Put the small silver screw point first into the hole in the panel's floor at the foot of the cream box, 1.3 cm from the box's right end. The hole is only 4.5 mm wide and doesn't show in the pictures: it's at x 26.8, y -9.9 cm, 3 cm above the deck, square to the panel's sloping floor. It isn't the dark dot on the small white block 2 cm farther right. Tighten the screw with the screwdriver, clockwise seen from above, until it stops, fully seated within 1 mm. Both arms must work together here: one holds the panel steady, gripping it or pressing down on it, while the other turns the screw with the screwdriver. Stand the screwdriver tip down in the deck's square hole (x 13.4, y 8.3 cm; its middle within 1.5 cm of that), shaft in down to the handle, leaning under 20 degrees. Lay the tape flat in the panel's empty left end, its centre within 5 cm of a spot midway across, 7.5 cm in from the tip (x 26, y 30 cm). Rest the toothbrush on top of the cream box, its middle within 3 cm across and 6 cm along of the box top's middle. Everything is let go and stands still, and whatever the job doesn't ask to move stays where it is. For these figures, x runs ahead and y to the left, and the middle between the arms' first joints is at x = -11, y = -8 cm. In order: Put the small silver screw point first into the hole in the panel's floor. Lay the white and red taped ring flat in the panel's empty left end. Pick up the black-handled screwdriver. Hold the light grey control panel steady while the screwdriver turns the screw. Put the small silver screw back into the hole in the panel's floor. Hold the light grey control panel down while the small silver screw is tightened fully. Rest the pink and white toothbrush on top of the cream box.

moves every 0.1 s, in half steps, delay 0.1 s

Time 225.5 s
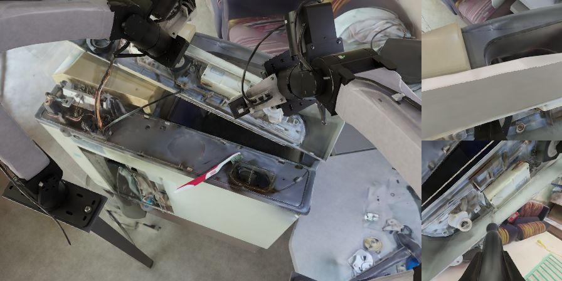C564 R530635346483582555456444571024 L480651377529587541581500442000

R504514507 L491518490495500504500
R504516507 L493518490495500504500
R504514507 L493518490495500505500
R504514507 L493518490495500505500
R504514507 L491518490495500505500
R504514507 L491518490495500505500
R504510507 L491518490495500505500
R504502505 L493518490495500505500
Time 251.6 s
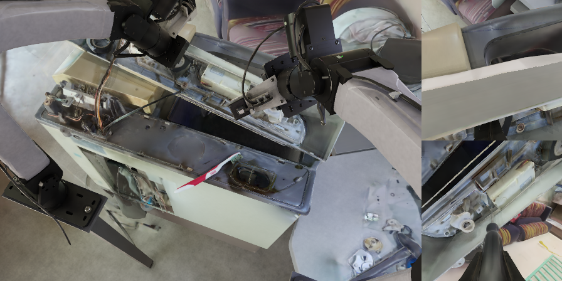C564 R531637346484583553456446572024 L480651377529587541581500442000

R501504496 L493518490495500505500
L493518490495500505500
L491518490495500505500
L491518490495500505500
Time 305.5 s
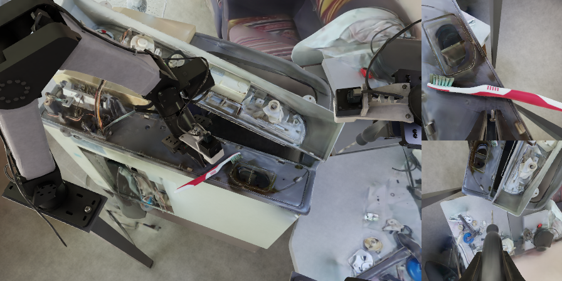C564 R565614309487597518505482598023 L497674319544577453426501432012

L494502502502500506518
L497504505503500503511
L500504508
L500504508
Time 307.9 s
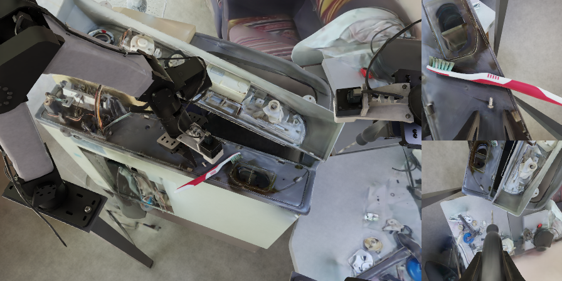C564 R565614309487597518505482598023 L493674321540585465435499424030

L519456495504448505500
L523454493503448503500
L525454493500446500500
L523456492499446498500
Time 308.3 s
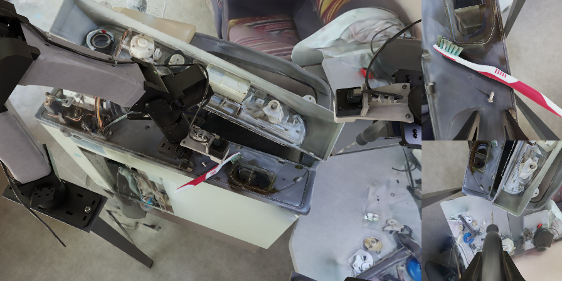C564 R565614309487597518505482598023 L492674322535592481455499411030

L522458490497444497500
L520460488495444495500
L519462486492444494500
L517462485492442492500
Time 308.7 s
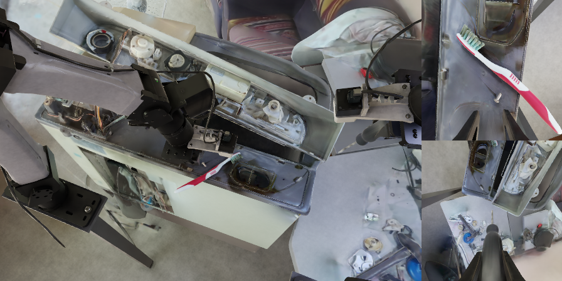C564 R565614309487597518505482598023 L493672323532595495481501402030

L518462482491442490500
L518462482490442488500
L518464482490444488500
L518464484490442488500
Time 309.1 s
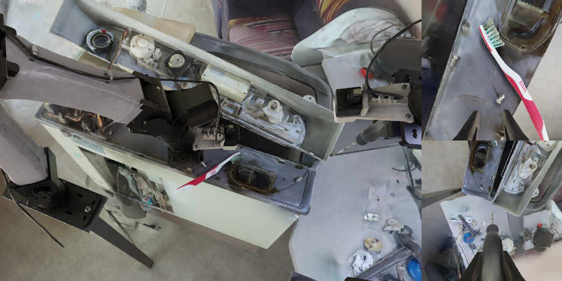C564 R565614309487597518505482598023 L492672322528596505509502400030

L520464484490442486500
L524462483490442486500
L527462484491442484500
L531460485491442484500
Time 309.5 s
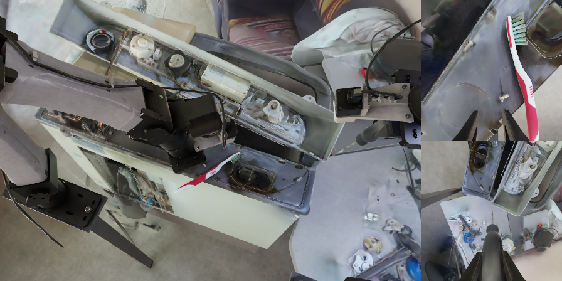C564 R565614309487597518505482598023 L491672322523597512533504406030

L532462487489442484500
L532466487489442484500
L527474484489442489500
L524480481489442491500
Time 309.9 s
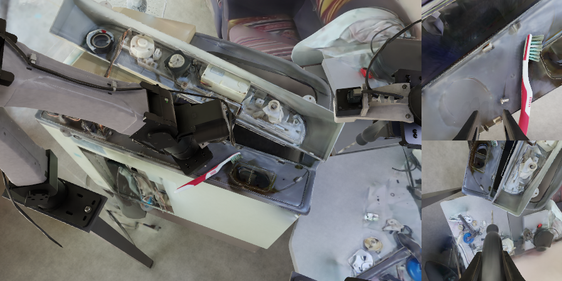C564 R565614309487597518505482598023 L492670322520596520561504421030

L522480481487442491500
L522478481487442489500
L520478482487442489500
L519480480487442491500
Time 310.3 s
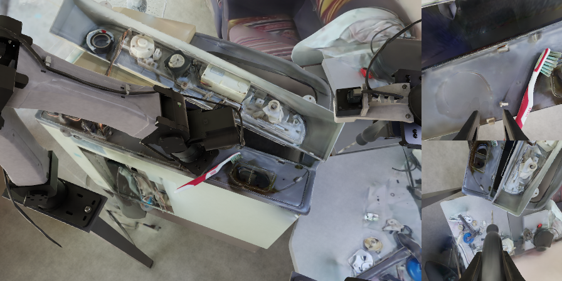C564 R565614309487597518505482598023 L492670321513596524578504438030

L517482479485442492500
L517482479485442492500
L512482478485442492500
L514482477483442492500
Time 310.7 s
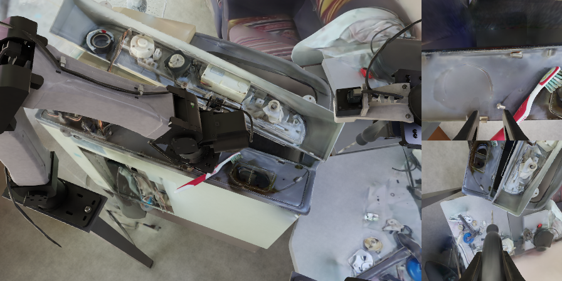C564 R565614309487597518505482598023 L493670321506597525594503465030

L512482476483442492500
L512484476481442493500
L511486474479442491505
L511486472477440492505
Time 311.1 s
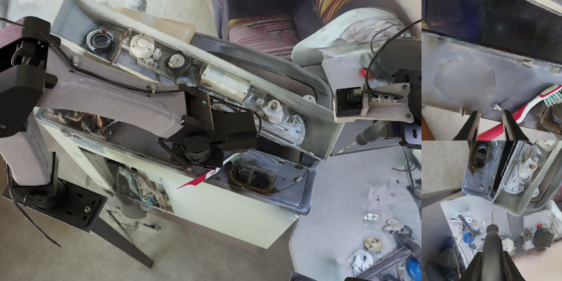C564 R565614309487597518505482598023 L494669321500597524600502492031

L510486470474440489500
L510486470472442489500
L510488470469442486500
L511490474467442484500
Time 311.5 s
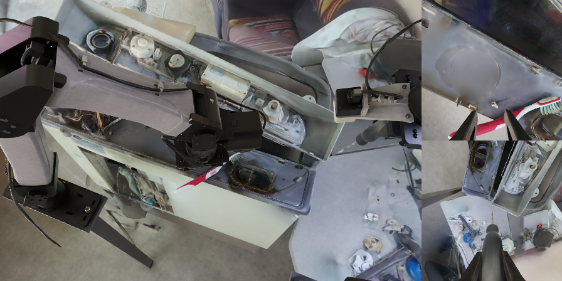C564 R565614309487597518505482598023 L495669320497598520598500518034

L511492474461444480500
L513492473458446476500
L515492473456456469500
L517494472456464462500
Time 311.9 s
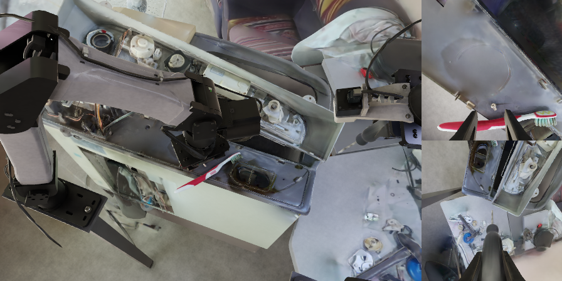C564 R565614309487597518505482598023 L494670321497599510590498544034

L522488473456472454500
L535476476458476447500
L542472480459478443500
L545474481461482442500
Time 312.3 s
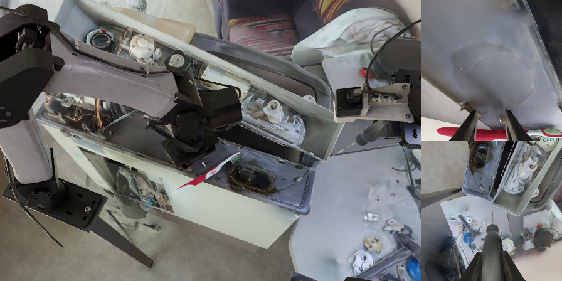C564 R565614309487597518505482598023 L491674321507600496581497558034

L545470481469488450500
L543474482478494458500
L541478484484500467500
L536484488485502469500
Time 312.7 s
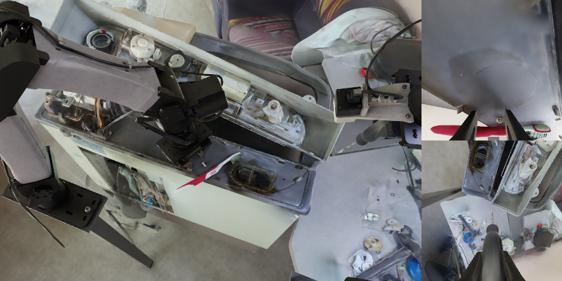C564 R565614309487597518505482598023 L491674321519598489576492565034

L531488491487502470500
L531488491488504472500
L530488489491504476500
L530488489492506477500
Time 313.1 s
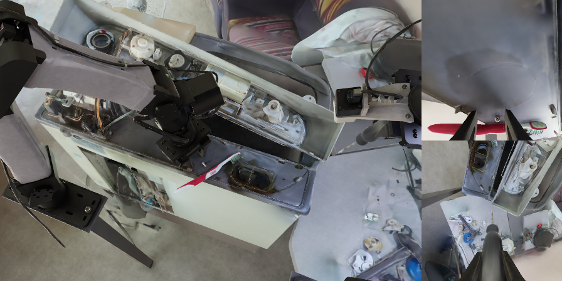C564 R565614309487597518505482598023 L492674322523596487574491566034

L528488488492506479500
L528488488492506479500
L527488486492506479500
L523490487493506481500
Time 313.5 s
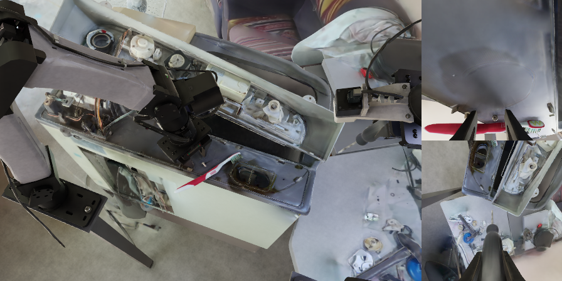C564 R565614309487597518505482598023 L492674322525596487574489566035

L521490488493506483500
L518490489494504487500
L513490488493504490500
L511492489493504491500
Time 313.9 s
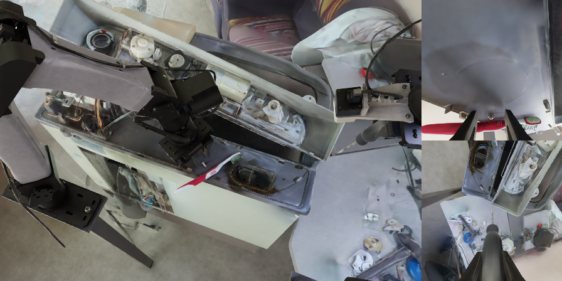C564 R565614309487597518505482598023 L494674322529595487574486566035

L507492488494504493500
L505492488495504495500
L503492489495504497500
L502492491
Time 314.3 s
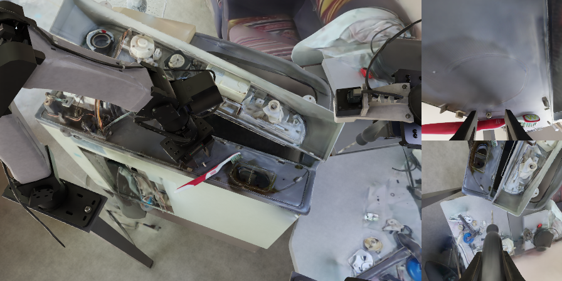C564 R565614309487597518505482598023 L495674321531594486574485565035

L502492491
L500494494
L501494498
L502494499
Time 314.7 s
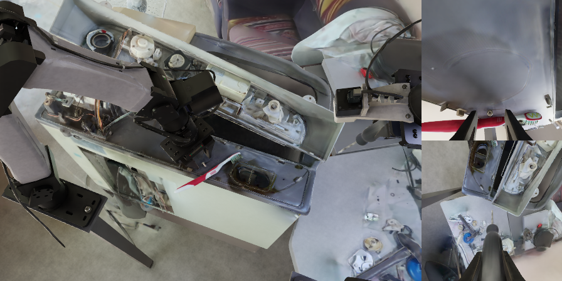C564 R565614309487597518505482598023 L495674321532593484575485565035

L502494499
L502494499
L501494502
L501494502
L501494502
L502494501
L502494501
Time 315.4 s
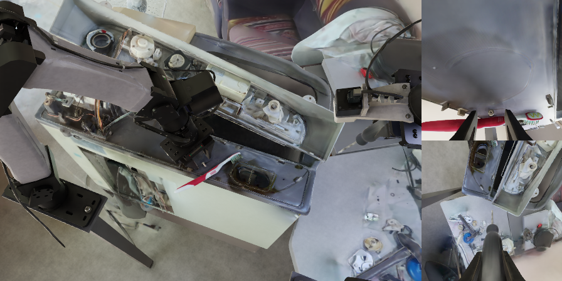C564 R565614309487597518505482598023 L495674320532593484575486565035

L503494503
L505494503
L505496503
L505498503
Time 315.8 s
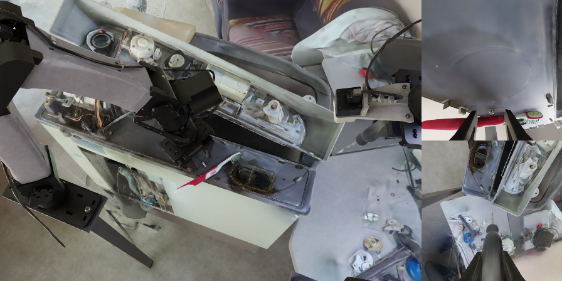C564 R565614309487597518505482598023 L495673320532593484575486565035

L505498503
L506500500
L507502496
L507506496499502502500
L506510498
L505516496
L498524494496500507500
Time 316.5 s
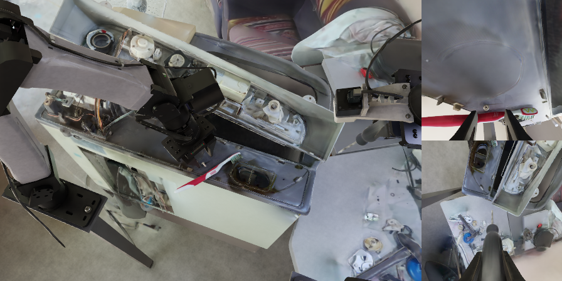C564 R565614309487597518505482598023 L496672321533593484575485565035

L496526493496500507500
L496526495496500507500
L496524493496500507500
L496524493498500507500
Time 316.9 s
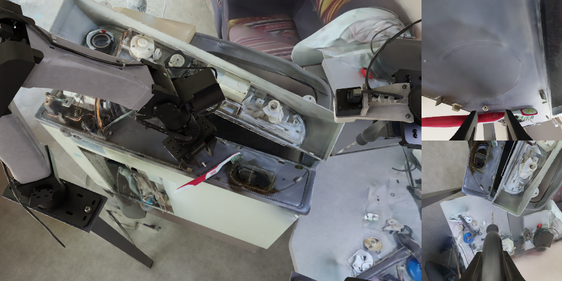C564 R565614309487597518505482598023 L496672321533593484575485565035

L496522493498500507500
L496522495498500507500
L496520495497500505500
L499512498
L499510498
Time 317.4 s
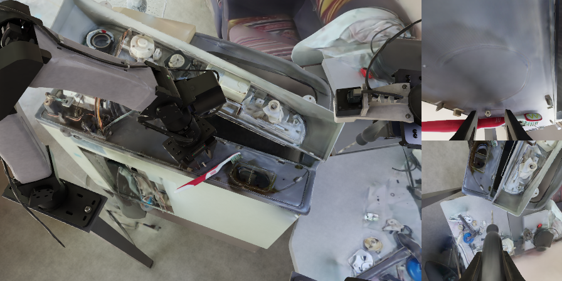C564 R565614309487597518505482598023 L496674320531594483575487564035

L499510498
L497510497
L495510497
L493510498
L493510498
L493510498
L493510498
L493510498
L495504497
L495500497
L495500497499500504495
L496500499501500502495
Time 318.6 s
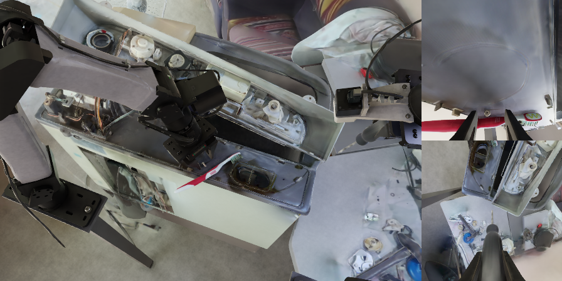C564 R565614309487597518505482598023 L496674320531594483575487564034

L496500499501500502494
L496500501501500502494
L496500501501500502494
L496498501501500502494
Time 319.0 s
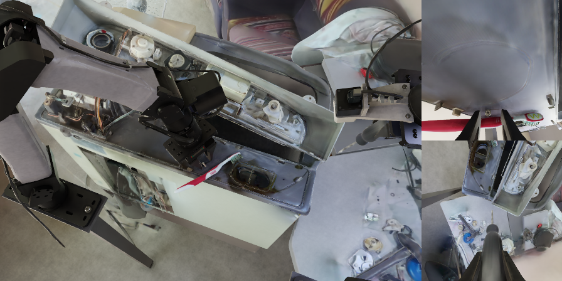C564 R565614309487597518505482598023 L497674320531594482576488564025

L496498501501500502494
L496498501501500502494
L498498501501498502494
L499498502500498500494
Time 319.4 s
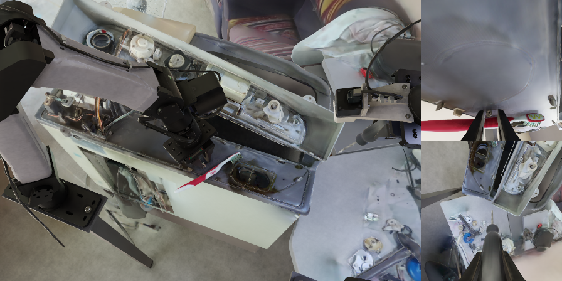C564 R565614309487597518505482598023 L496674320530594482576488564017

L499498502502500499495
hold
hold
hold
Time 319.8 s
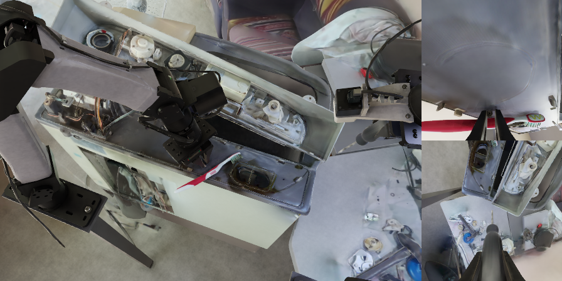C564 R565614309487597518505482598023 L496674320530594482576488564012

hold
L500502500
L500506500
L500506500
L500506500
L500506500500500500495
L500506500500500500495
L500506500500500500495
L500506500500500500495
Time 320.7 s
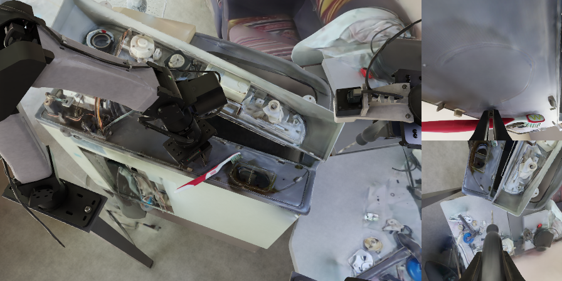C564 R565614309487597518505482598023 L496674320530594482576488564007

L498506501500500500495
L498506499500500500495
L498506499500500500507
L498506499
L498506499
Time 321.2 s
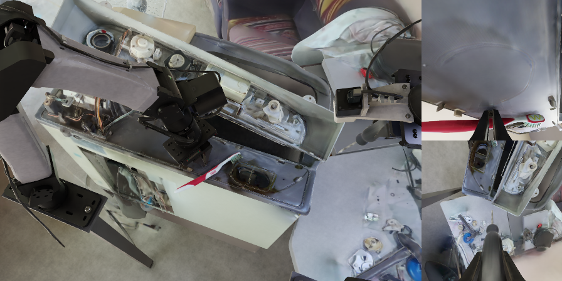C564 R565614309487597518505482598023 L496674320530594482576488564007

L498506499
L498506499
L498506499
L498506499
L498506499
L498506499
L498506499
L498506499
L498506499
L498506499
L498504499
L498502499
L498502499500500500514
L498502499500500500510
L496502499499500502505
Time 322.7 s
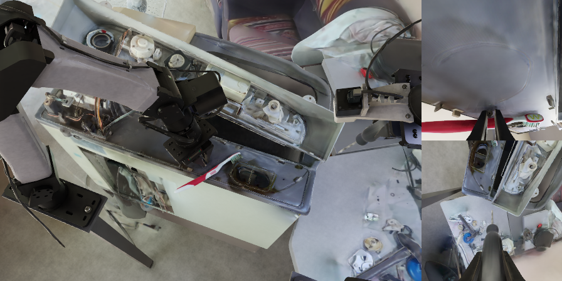C564 R565614309487597518505482598023 L497674320531594483576487564014

L493504496
L493502498
L493502498
L493502498
L493498498500500500500
L493492498
L489492499499498498500
L487494499
L488496501500498500500
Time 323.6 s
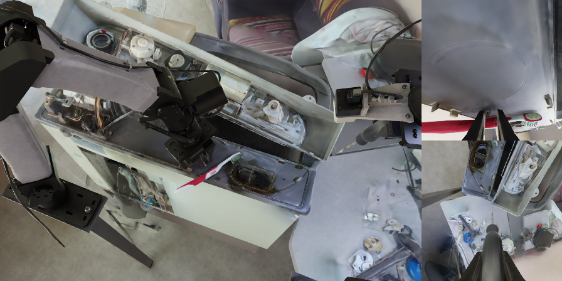C564 R565614309487597518505482598023 L497674320532593483575486564017

L487500499
L487504499499498504500
L487506499
L487506499
L488506501
L488506501
L488506501
L488506501
L487506499
L489506499
L489506497
L489506497
L489506499
L489506499
L489506499
L489506497
L489500497
L489494497498498501500
L489490499500498500500
L489484497501498498500
L487486499
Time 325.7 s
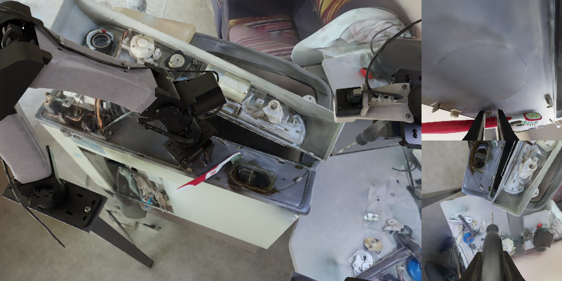C564 R565614309487597518505482598023 L497674320532593483575485564016

L488486503
L493486506
L495486505
L495486505
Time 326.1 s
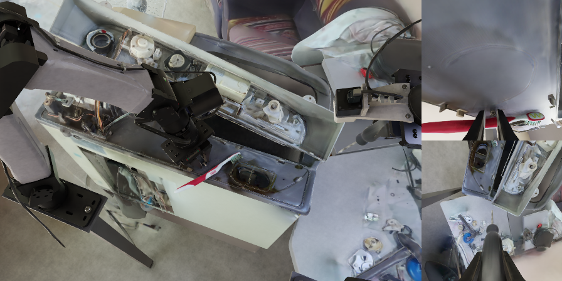C564 R565614309487597518505482598023 L495674320532593483575486564016

L495486505
L497486505
L498486507
L500486506
L502486506
L507486504
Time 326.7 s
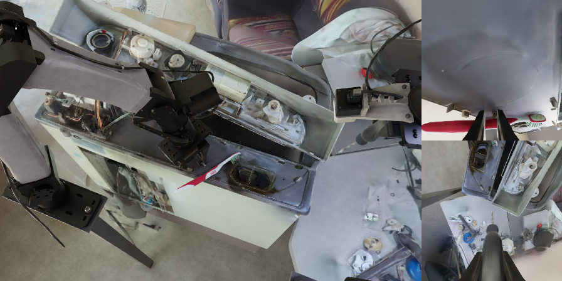C564 R565614309487597518505482598023 L494674320531594483575487565016

L514486504502500493500
L516488506502500493500
L514492504
L514492504
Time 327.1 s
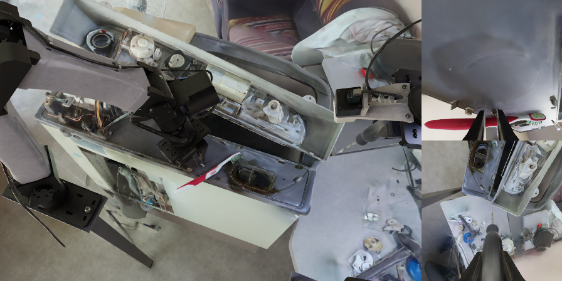C564 R565614309487597518505482598023 L493673320531594483575487565016

L514492504
L514492504501500496509
L514494504501500496509
L514494504501500496505
L512494505
L509494504
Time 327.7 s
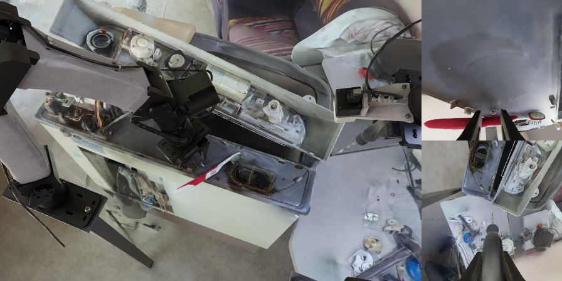C564 R565614309487597518505482598023 L493673320531594483575487565025

L507496502
L504502501
L502506501
L502510499499500502500
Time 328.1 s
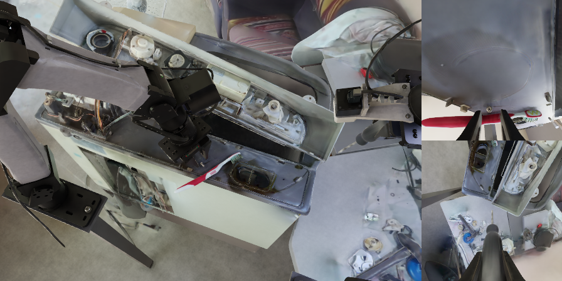C564 R565614309487597518505482598023 L494673320532593484574486565025

L500514500
L498516499498500507500
L495522497496500507500
L493522498496500507500
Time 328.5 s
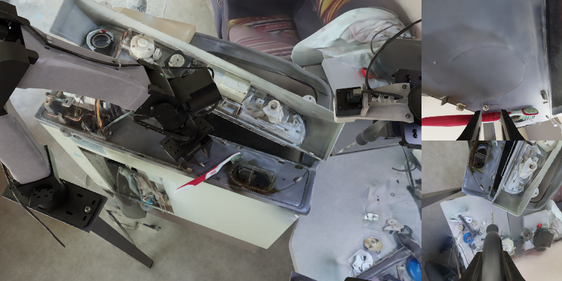C564 R565614309487597518505482598023 L496672321533593484574484565025

L491524496496500509500
L491522496496500509500
L491522496496500507500
L490522494496500507500
